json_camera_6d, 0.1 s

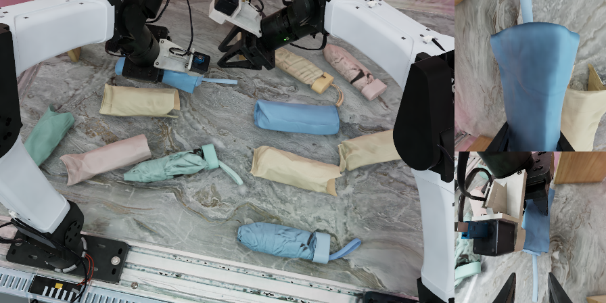R -5 -178 734, -81 25 53, 5 -87 48, 32. L -137 -166 788, 10 12 99, -20 97 -10, 37. Camera 706, 1 -47 -88
{"right": {"position": [-0.005, -0.178, 0.734], "rotation": [-0.584, -0.417, -0.696, 0.046, -0.873, 0.485], "gripper": 0.032}, "left": {"position": [-0.137, -0.166, 0.788], "rotation": [0.974, 0.191, -0.124, -0.204, 0.974, -0.100], "gripper": 0.037}}

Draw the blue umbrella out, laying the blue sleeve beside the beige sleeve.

{"right": {"position": [-0.011, -0.173, 0.735], "rotation": [-0.578, -0.403, -0.710, 0.003, -0.871, 0.492], "gripper": 0.032}, "left": {"position": [-0.140, -0.172, 0.766], "rotation": [0.973, 0.188, -0.132, -0.197, 0.979, -0.056], "gripper": 0.000}}
